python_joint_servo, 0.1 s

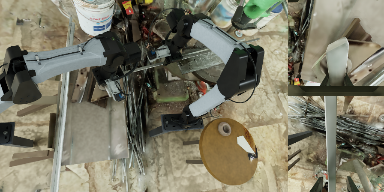R joints 15 95 70 -65 -6 -92, 275 -307 93, -3 9 -99, 95 30 0, 41. L joints -69 144 141 -88 -1 87, 176 -44 79, 2 3 -100, -41 91 2, 24. Camera -113 -1 747, 30 -27 -91, -10 -96 25
right.servo_j([0.265, 1.665, 1.225, -1.139, -0.100, -1.612])
right.gripper.move(0.041)
left.servo_j([-1.199, 2.521, 2.465, -1.537, -0.022, 1.519])
left.gripper.move(0.024)

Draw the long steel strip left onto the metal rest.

right.servo_j([0.275, 1.665, 1.197, -1.129, -0.099, -1.595])
right.gripper.move(0.040)
left.servo_j([-1.186, 2.530, 2.509, -1.549, -0.006, 1.541])
left.gripper.move(0.000)
